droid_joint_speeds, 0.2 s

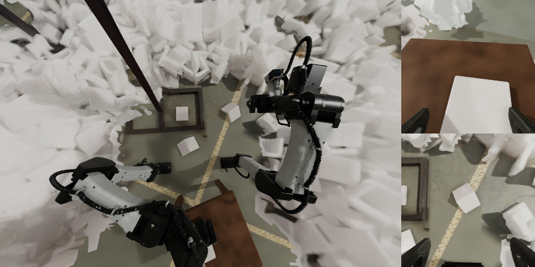R joints -12 76 98 -84 -7 -10, 272 -297 320, 47 2 -88, 1 -100 -2, 94. L joints -121 71 73 -39 28 21, -250 -4 320, -77 -36 -52, -41 91 -3, 93. Camera 74 -6 772, 17 -5 -98, -8 -100 4

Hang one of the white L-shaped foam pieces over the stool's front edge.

[0.00, 0.00, 0.00, 0.00, 0.00, 0.00, 0.00, 0.33, -0.05, 0.13, -0.25, -0.14, 0.00, 0.00]
